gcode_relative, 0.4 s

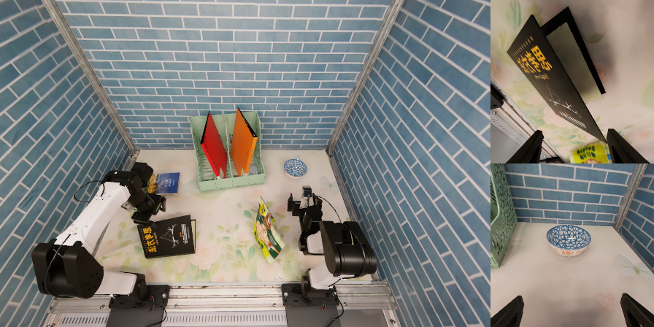R 359 -325 108, 97 -9 -21, -7 -99 11, 91. L 232 256 161, -1 -16 -99, 97 -25 3, 64. Camera -119 -56 899, 64 -2 -77, -1 -100 2

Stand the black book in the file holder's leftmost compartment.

T2 G91 G1 X-1.1 Y13.1 Z-7.9 A-3.2 B1.8 C8.0 S65.2
